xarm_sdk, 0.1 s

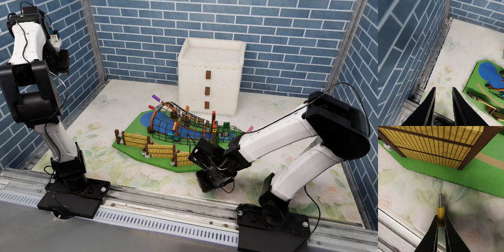R 99 -104 23, 39 27 -88, 57 -82 0, 12. L 261 446 288, 53 19 -82, 35 -94 1, 31. Camera -467 -153 704, 77 15 -62, 20 -98 0
right.set_servo_cartesian([99.0, -103.7, 22.6, -179.9, -28.5, 34.9])
right.set_gripper_position(108)
left.set_servo_cartesian([261.1, 445.8, 288.3, 179.6, -34.6, 20.4])
left.set_gripper_position(287)

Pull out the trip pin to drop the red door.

right.set_servo_cartesian([99.6, -104.2, 14.3, -180.5, -28.0, 35.2])
right.set_gripper_position(0)
left.set_servo_cartesian([261.0, 445.8, 288.1, 179.6, -34.5, 20.5])
